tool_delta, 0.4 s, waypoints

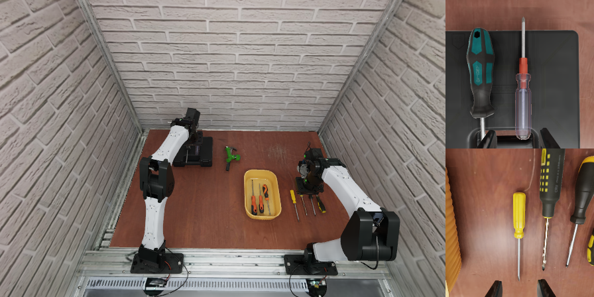R 362 773 385, 1 99 10, 100 -1 0, 31. L -139 747 653, 1 90 44, 100 -1 1, 33. Camera 891, 1 77 63, 100 -1 0

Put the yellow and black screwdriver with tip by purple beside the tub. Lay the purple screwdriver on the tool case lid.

R502499500500500500501 L497502503499499501501
